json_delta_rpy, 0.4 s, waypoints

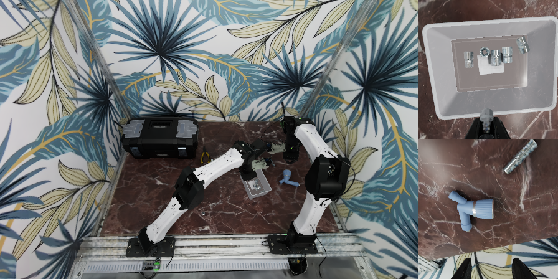R 355 -357 142, -9 -25 -96, 94 -35 0, 38. L 280 -138 114, 2 -27 -96, -98 -20 4, 14. Camera -91 64 896, 61 -2 -79, -2 -100 1

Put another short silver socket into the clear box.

{"right": {"position": {"x": -0.1, "y": -0.1, "z": -0.4}, "rotation": {"roll": 0.5, "pitch": -0.1, "yaw": 0.0}}, "left": {"position": {"x": -21.2, "y": -50.2, "z": -10.5}, "rotation": {"roll": -4.5, "pitch": -0.9, "yaw": 0.7}, "grip": 0.00}}
